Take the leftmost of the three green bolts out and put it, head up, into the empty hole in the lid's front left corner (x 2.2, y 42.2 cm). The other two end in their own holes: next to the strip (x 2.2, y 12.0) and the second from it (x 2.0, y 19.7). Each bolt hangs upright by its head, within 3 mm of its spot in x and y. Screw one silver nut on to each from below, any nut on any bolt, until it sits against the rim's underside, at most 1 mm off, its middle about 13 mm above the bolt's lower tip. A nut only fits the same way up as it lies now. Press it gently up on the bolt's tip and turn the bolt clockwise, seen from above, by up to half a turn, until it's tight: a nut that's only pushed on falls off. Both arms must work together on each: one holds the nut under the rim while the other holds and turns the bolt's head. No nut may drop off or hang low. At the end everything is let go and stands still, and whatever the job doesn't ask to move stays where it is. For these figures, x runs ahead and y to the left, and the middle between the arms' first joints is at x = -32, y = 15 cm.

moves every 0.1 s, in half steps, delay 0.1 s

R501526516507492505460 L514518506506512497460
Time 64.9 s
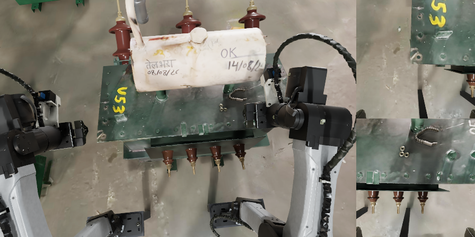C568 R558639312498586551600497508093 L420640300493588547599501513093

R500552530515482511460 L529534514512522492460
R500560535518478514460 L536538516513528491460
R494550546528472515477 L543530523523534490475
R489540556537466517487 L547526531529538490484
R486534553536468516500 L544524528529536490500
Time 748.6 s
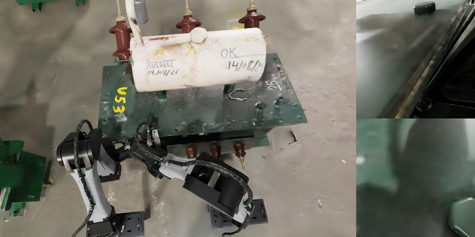C568 R469715314484570570599510513015 L466719314581520555555510417009

R501534501505498493490
R501534499503496494490
R501532499503496494490
R501532499502496493490
R500530497502496493490
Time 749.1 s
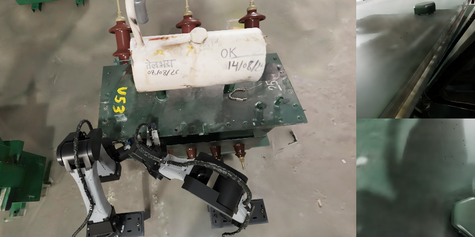C568 R469715314484569571599509513015 L466719314581520555555510417009

R500500500500500500490
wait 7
R497502500504498496490
R497502500509498492490
R496502501510498493490
R497502506510500493490
R495502507510502493490
R495504510510504493490
R495504510510504493490
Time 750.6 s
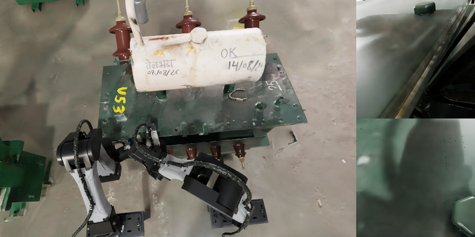C568 R469715314485568572599507514015 L466719314581520555555510417009

R494506511509504495490
R494504511510504496490
R492504512510502496490
R492504512510502499490
R492504512510502499490
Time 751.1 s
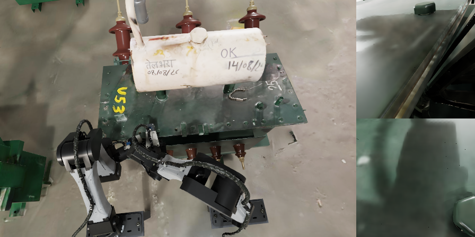C568 R469715314487567573599505513015 L466719314581520555555510417009

R492504512510502499490
R492504512510502499490
R492504512507502499490
R491504511507502499490
R491504511507502499490
R491504511507502499490
R492504512507502499490
R491504511508502500490
R500500500500500500490
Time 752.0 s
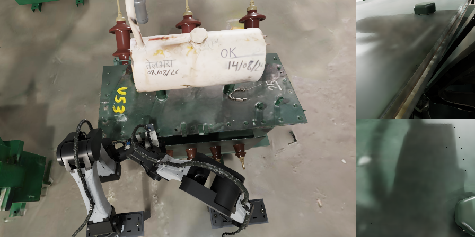C568 R469715314488567574599504513015 L466719314581520555555510417009

R500500500
hold
hold
hold
hold
R499502501
R497502503
R496502501497498503490
R494502503
R494502503
R493502504497496503490
R493502504
R494502503
R500500500500500500490
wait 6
R499500499
hold
R497500500
hold
R496500498499498501490
R494500500
R494500500
R494500500
R494500500
R494500500
R494500500
R494500500
R494500500
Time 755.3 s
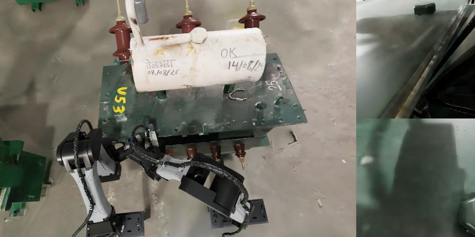C568 R468715314488567573599504513015 L466719314581520555555510417009

R496500501
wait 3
R500496500
R503492500500500500490
R504488499
R506484497
R509480498
R512478495
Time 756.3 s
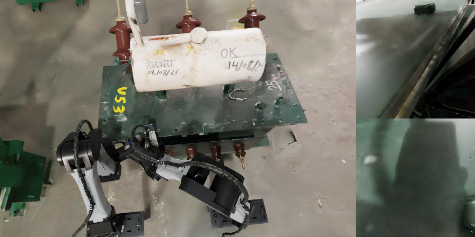C568 R468715314487568572599504514015 L466719314581520555555510417009

R514474495
R514474495
R516476496
R517480498
R517482498
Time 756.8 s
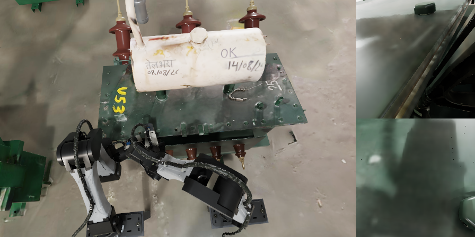C568 R468714313486569571599505515015 L466719314581520555555510417009

R516484499504504499490
R516486499504504499490
R516486499504504499490
R516486499504504499490
R516486499504504499490
R516486499504504499490
R516488499504504499490
R513490502506504497490
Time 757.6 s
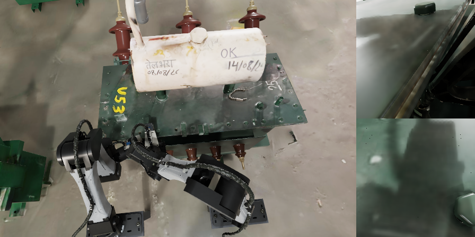C568 R469712313485569571599505515015 L466719314581520555555510417009

R510496502506504497490
R508498503
R508498503
R506496503
R506496503
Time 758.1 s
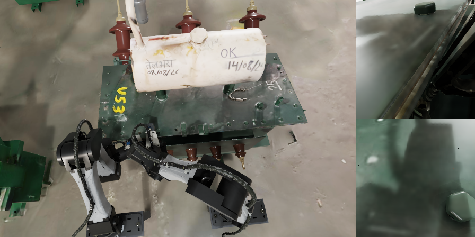C568 R469712313486569571599504515015 L466719314581520555555510417009

R506496503
R506496503
R506496503
R506496503
R503496503
hold
hold
R500496503
R500496503
R500496503
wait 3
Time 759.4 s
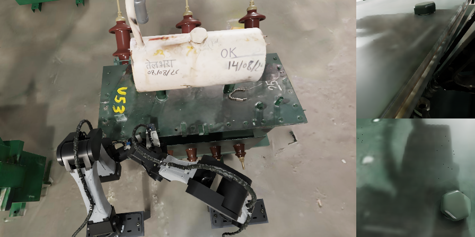C568 R470712313488568572599503514015 L466719314581520555555510417009

R503496497500500503490
R505496493498500504490
R503496489
R501498486496500504490
R498502486491500502490
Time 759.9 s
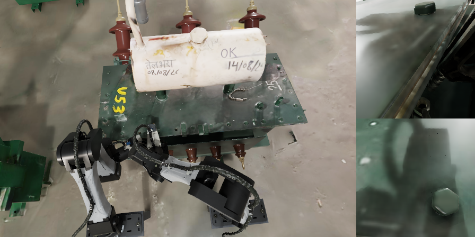C568 R471711313488567573599504513015 L466719314581520555555510417009

R499504487489498502490
R496506487484498501490
R495508488480496499490
R491512487477496499490
R488512490476496500490
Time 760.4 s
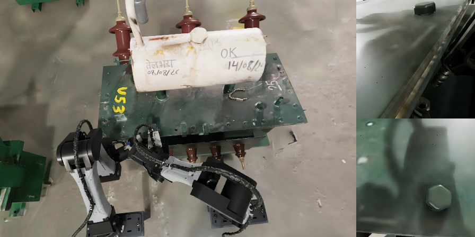C568 R472710312489569572599504512015 L466719314581520555555510417009

R489516491476496500490
R489520491473496500490
R488524492476496500490
R488526492476496500490
R487528495482496501490
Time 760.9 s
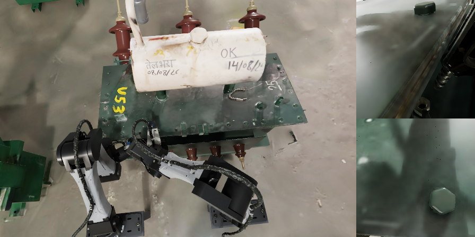C568 R472710312489574566599504512015 L466719314581520555555510417009

R487532495484496501490
R487532495486496499490
R487534495487496501490
R489532494487496501490
R489530494487496501490
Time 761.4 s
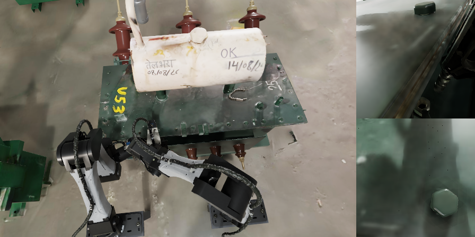C568 R471710312489576564599505512015 L466719314581520555555510417009

R489530494487496501490
R489530494487496501490
R489530494487496501490
R489530494489496499490
R489530494489496499490
R490526492489496499490
R490518492490496501490
R490518492490498501490
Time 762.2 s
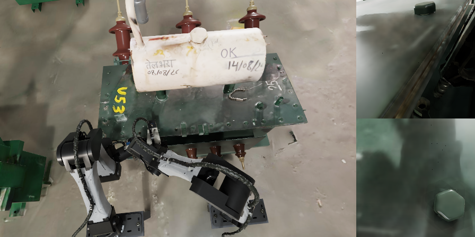C568 R471712312489577563599505512015 L466719314581520555555510417009

R492518494492498500490
R492518494492498500490
R493518493492496500490
R495520491492496500490
R495520491490496498490
R495520491490498498490
R495520491492498500490
R495520491492498500490
R495520491490496498490
R495520491490496498490
R495520491490496498490
R495520491490496498490
R495520491490496498490
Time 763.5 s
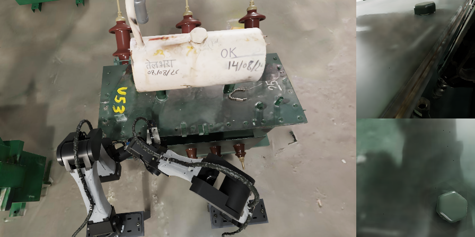C568 R470711312488577563599506512015 L466719314581520555555510417009

R498518491493498498490
R502514493494498497490
R503508494
R503506497
R503504497
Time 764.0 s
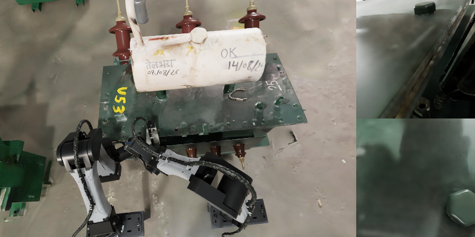C568 R470713311487579560599506513015 L466719314581520555555510417009

R503504497
R503506497
R503512497501500499490
R501516499
R501520499499500499490
R501520499
R503520500501500499490
R501518499
R503518497504500499490
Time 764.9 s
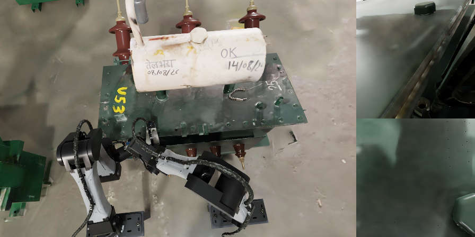C568 R469715312487578561599507513015 L466719314581520555555510417009

R506522497
R509520495
R513520494
R513520494502500493490
R513520494502500493490
R513520494502500493490
R500500500500500500490
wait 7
R501498499500500497490
R504496496503500494490
R506492495506500495490
R510488493506502495490
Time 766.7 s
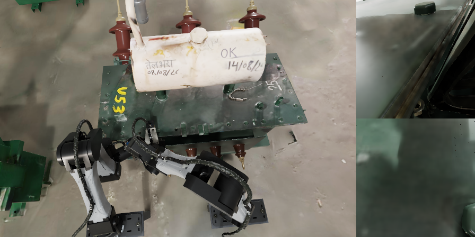C568 R468715313486577562599508513015 L466719314581520555555510417009

R510488493506502495490
R515484492507502496490
R516480491509502498490
R517476489511502498490
R516470488513500502490
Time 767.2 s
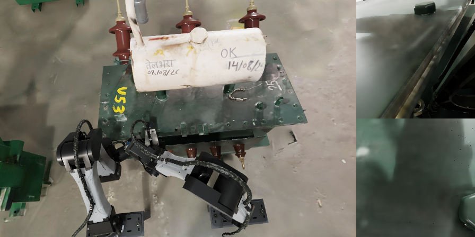C568 R469715312488576564599506513015 L466719314581520555555510417009

R515466487513498502490
R512464486513498505490
R509462489514498506490
R506464492513498505490
R505462493514500506490
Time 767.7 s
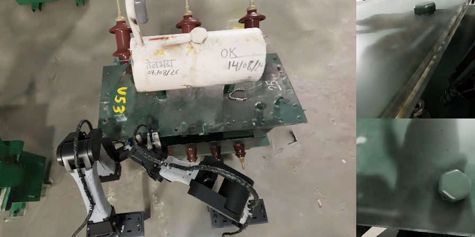C568 R471713309487573567599505514015 L466719314581520555555510417009

R503460494514500506490
R505456493515500508490
R505454493515500508490
R505454493515498508490
R504460496514498506490
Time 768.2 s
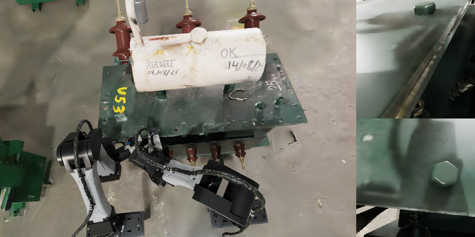C568 R472711308485570570599506515015 L466719314581520555555510417009

R504462496514498506490
R504460496512500508490
R505458493514498509490
R505456493514498509490
R506456492514498509490
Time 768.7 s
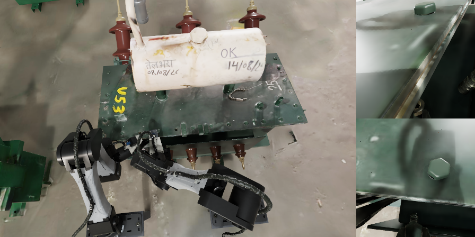C568 R473709306483567572598507517015 L466719314581520555555510417009

R505458493514498509490
R506460492514498509490
R505460490514498509490
R505460490514498509490
R505462487514498509490
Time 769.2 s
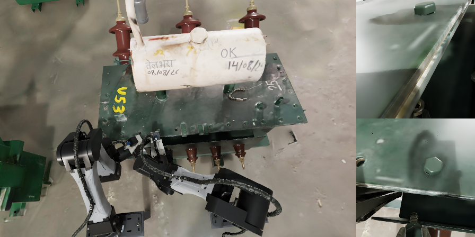C568 R474706304480563575598508519015 L466719314581520555555510417009

R508464488512498508490
R508462488514498509490
R505464493512498508490
R506464492512498508490
R506466492511498509490
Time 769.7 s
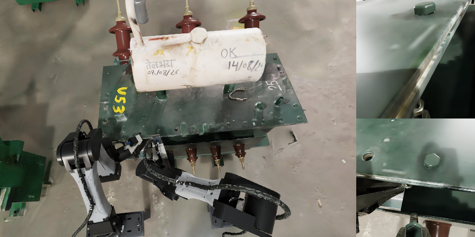C568 R475704301477560577597509522015 L466719314581520555555510417009

R510466488511498509490
R510466488512498510490
R508466488512498510490
R506468489511498509490
R506470489511498509490
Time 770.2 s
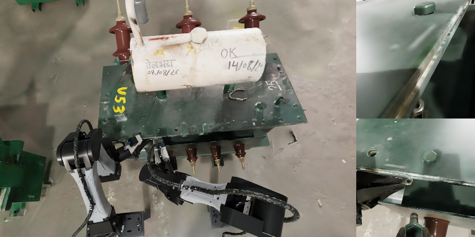C568 R477702299474557578596510525015 L466719314581520555555510417009

R509470489511498509490
R510472488509498510490
R510472488509496510490
R507472493509498510490
R503474497508500509490
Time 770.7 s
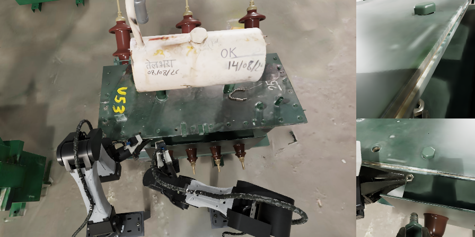C568 R478701296471555578596511527015 L466719314581520555555510417009

R500476500508500509490
R500478500507500507490
R500478500507500507490
R500478500505502506490
R500478500505502506490
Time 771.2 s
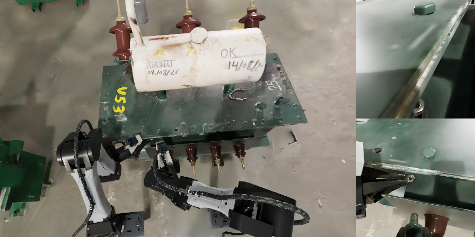C568 R478701296470554579595512528015 L466719314581520555555510417009

R503480500505502506490
R503480500505502506490
R501480501505502506490
R503480500505502506490
R503480500505502506490
R501480501505502506490
R503480500505500506490
R500480500505500506490
R503480500505502506490
R503480500505502506490
R503480500505502506490
R501480499505502506490
R501480499505502506490
R503480500505502506490
R501480501505502506490
R501480501504502507490
R501480501504502507490
R501480501504502507490
R501480501505502506490 L500500500500500500511
R501480501505502506490 L500500503503500500511
R503482500504502504490 L500500503503500500506
R503484500503502506490 L503500503
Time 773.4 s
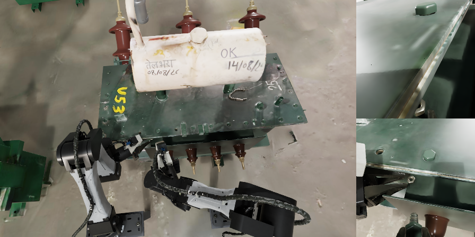C568 R478700296470553579595512528015 L466719315581520556555510417019

R503484500503500506490 L503502503
R503486500 L503502503
R503488500 L503502503
R503490500 L503504503
R503490500 L503504503
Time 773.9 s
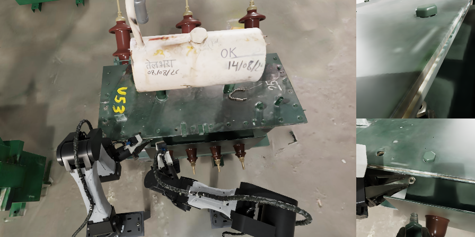C568 R478699296469553579595513528015 L466718315581519556555511417019

R503488500 L503504500
R501488501 L503504500
R500490500 L503504500
R500492500 L503504500
R500492500 L503504500
R500492500 L503504500
R500492500 L503504500
R500492500 L503504500
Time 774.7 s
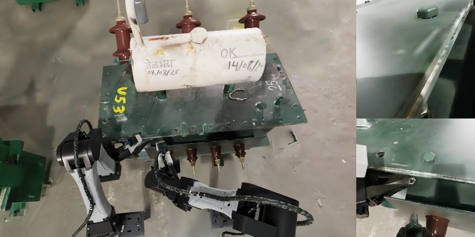C568 R478699296469552579595513528015 L466718315581519556555512417019

R501492501 L501504499
R501492501
R501494501
R500496500
hold
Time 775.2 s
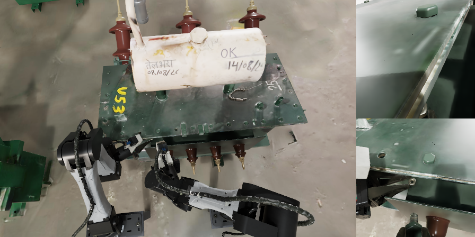C568 R478699296469552580595514528015 L466719315581519556555511417019

hold
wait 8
L501502501
L504502502501500499500
L504502502
L506502503
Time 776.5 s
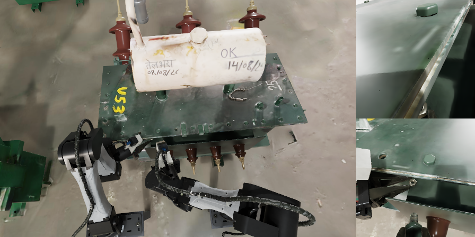C568 R478698296468551580595514528015 L466719315581518556555512417019

L506502503
L506502503
L506504503
L506504503
L504504502
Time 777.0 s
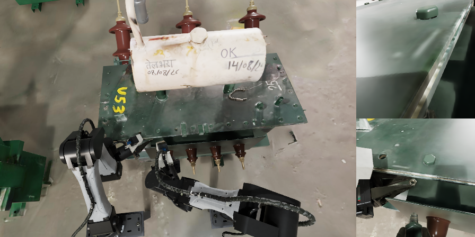C568 R478698296468551580595514528015 L467719316581518556554512417019

L504504502
L504504502
L504504502
L503504500
L503504500
L504504502
L504504502
L503504500
L503504500
L504504502
L504504502
L504504502
L503504500
L504504502
L503504500
L503504500
L503504500
L503504500
L503504500
L503504500
L501504499501500501500
L499504499506500503500
L499504499506502503500
L500504497506502503500
L500504497
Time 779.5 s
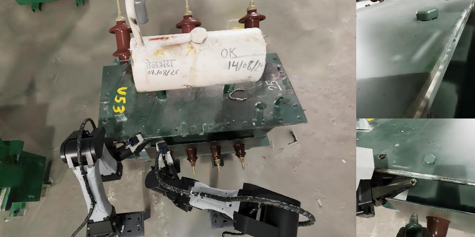C568 R478698296468551580595514528015 L467718316581517556555514417019

L501506499
L501506499
L501506499
L501506499
L503506500
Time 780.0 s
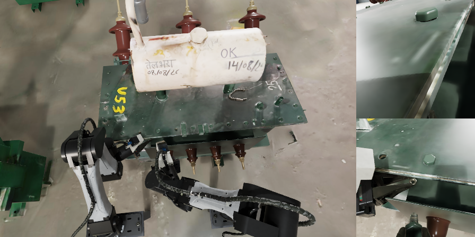C568 R478698296468551580595514528015 L467718316581516556554515417019

L501506499
L501506499
L501506499
L501506499
L501506499
L500506497
L500506497
L500506497
L500504497500500500500
L499500496
L497500494500502500500
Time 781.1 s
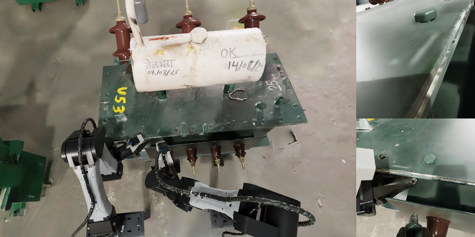C568 R478698296468551580595514528015 L467718317581516556554517418019

L496500493
L495502491499504499500
L492502488
L491502487499506499500
L489504485497506497500
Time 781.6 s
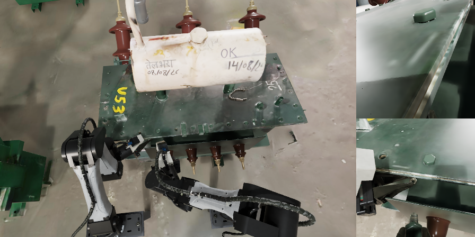C568 R478698296468551580595514528015 L467718317581516556553518417019

L489504483497506497500
L487504482496504496500
L487504482496504496500
L489504485
L491504487
